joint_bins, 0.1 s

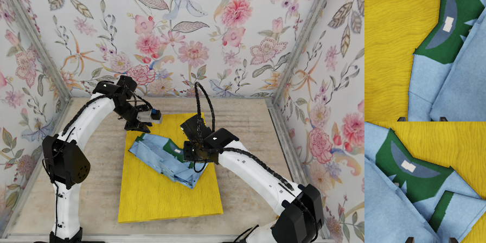R joints 39 83 76 -56 7 37, 287 -105 187, 43 18 -89, 4 -98 -18, 28. L joints -19 123 125 -77 29 79, 410 72 184, 5 -52 -85, -97 16 -16, 28. Camera -133 -64 877, 64 0 -77, 0 -100 0

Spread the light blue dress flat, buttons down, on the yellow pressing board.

129 130 128 128 130 137 74 127 132 133 126 127 130 75
